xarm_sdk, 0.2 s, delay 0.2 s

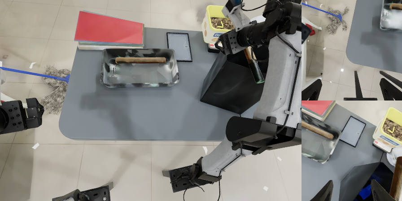R 419 -369 332, 61 1 -80, 25 -95 18, 63. L 269 279 318, 49 2 -87, 0 -100 -3, 95. Camera 75 13 724, 38 -17 -91, -21 -97 9
right.set_servo_cartesian([419.5, -368.9, 332.4, 167.5, -35.4, 21.9])
right.set_gripper_position(566)
left.set_servo_cartesian([269.4, 278.9, 318.0, -178.3, -29.4, -0.8])
left.set_gripper_position(850)

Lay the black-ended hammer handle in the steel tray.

right.set_servo_cartesian([360.1, -441.1, 362.6, 169.8, -36.1, -1.8])
right.set_gripper_position(576)
